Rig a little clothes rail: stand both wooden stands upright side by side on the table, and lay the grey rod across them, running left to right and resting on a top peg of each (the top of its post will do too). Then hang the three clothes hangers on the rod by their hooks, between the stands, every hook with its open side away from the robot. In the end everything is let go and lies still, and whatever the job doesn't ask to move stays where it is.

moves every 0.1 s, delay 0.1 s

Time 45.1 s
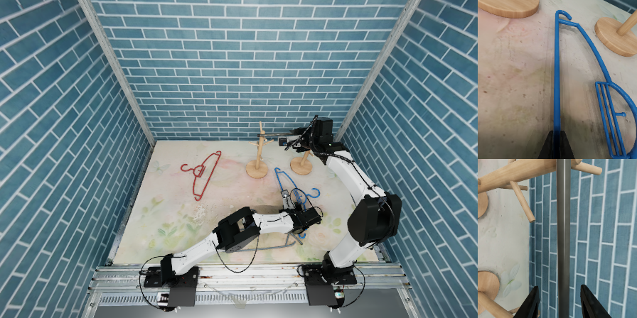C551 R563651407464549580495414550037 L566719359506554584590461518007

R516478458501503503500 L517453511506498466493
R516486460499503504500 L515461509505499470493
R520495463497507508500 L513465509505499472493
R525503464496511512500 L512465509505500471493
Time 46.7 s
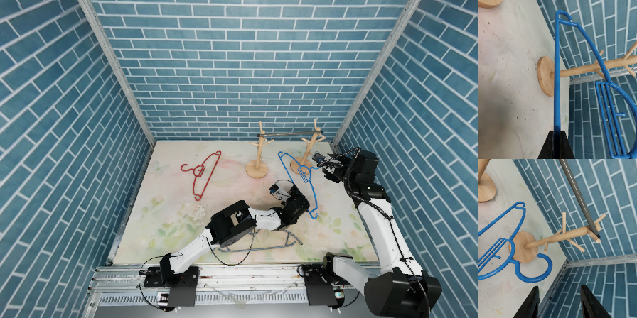C551 R593652374486544589545423545037 L573701372530522593532406511007

R527511476501516517500 L512476514508506471493
R526511476501516517500 L512478517508506470494
R518508482501512514500 L513472519509507469493
R512507486501509512500 L514462520511507468494
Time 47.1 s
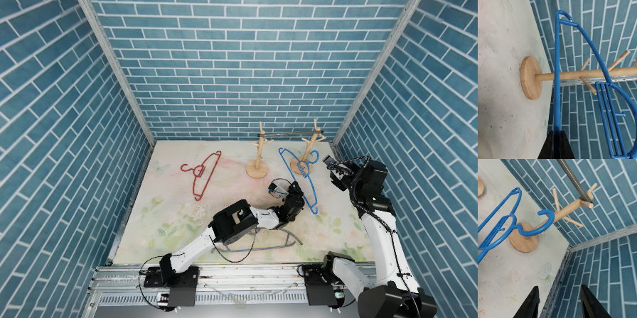C551 R603655366496542590564431535037 L574699378534508594509401505007

R506505491501505509500 L514458520511509470493
R501505494500503507500 L513461519509509475494
R498504497500501505500 L511467516508509480494
R498504497500500503500 L510474511506508485494
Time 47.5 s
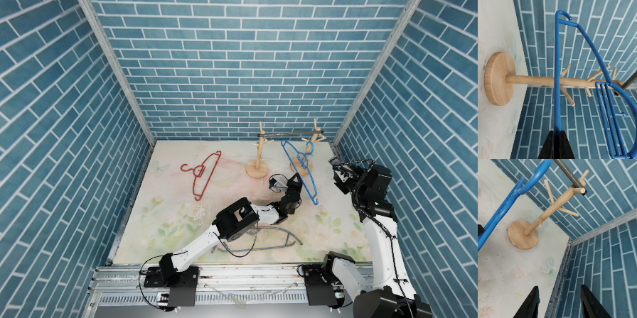C551 R605655364498542591569434532037 L576692385536494593488401499007

R498504497 L509480507505508489494
R498504497 L508485505504508492494
R499503498 L507486506504507494494
L506487507504507494494
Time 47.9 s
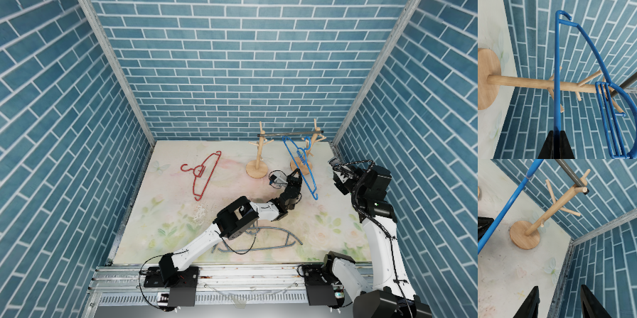C551 R604656364497542591570436532037 L577689389536490593480402497007

L505487507504506495494
L505488506504506496494
L506489504504506496493
L507490501503506497494
